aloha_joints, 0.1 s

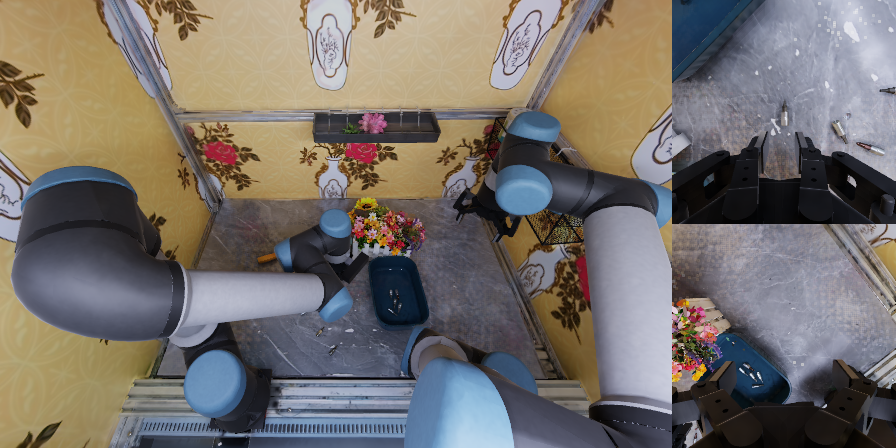R joints -205 -116 116 -89 -91 17, 329 -310 317, -1 -1 -100, -67 -74 1, 85. L joints -238 -90 134 -135 -90 70, 315 50 83, 1 0 -100, -79 62 0, 25. Camera -120 36 880, 64 2 -77, 1 -100 -2
[-4.161, -1.567, 2.346, -2.353, -1.567, 1.216, 0.30, -3.571, -2.031, 2.019, -1.553, -1.582, 0.303, 1.00]

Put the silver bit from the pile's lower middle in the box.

[-4.158, -1.569, 2.354, -2.358, -1.568, 1.219, 0.30, -3.571, -2.031, 2.019, -1.553, -1.582, 0.303, 1.00]
